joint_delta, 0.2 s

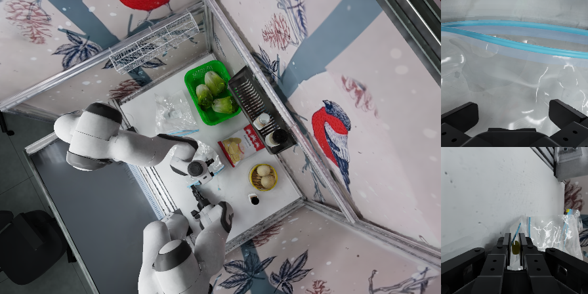R joints -17 16 8 -166 73 120 48, 207 -156 35, -12 88 -46, 1 46 89, 9. L joints -45 21 -5 -138 4 159 -12, 316 -76 18, 0 0 -100, -100 -6 0, 85. Camera 430 -113 1177, 4 8 -100, 86 -51 0

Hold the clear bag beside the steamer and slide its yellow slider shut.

R494488496480499492488491 L497510502505504500499501
